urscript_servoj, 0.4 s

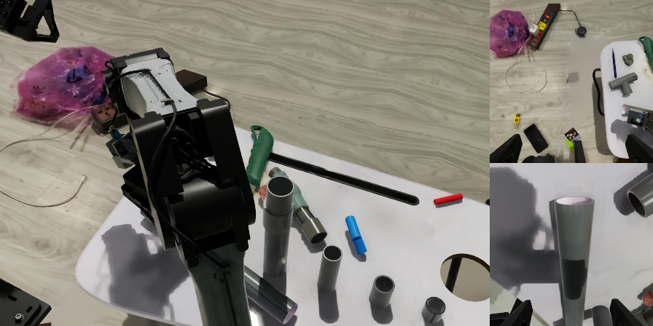R joints 48 114 93 -76 4 -28, 237 23 82, -4 -13 -99, 97 -23 -1, 70. L joints 13 76 98 -83 7 11, 276 273 308, 50 -1 -87, 0 -100 2, 95. Camera -207 -337 817, 59 31 -75, 47 -88 0
servoj([0.8464, 1.9939, 1.6177, -1.3281, 0.0618, -0.4887]) # right
rq_move(67) # right
servoj([0.2258, 1.3239, 1.7061, -1.4452, 0.1272, 0.1863]) # left
rq_move(0) # left

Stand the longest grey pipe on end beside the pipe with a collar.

servoj([0.8569, 2.0802, 1.6541, -1.3349, 0.1057, -0.4819]) # right
rq_move(65) # right
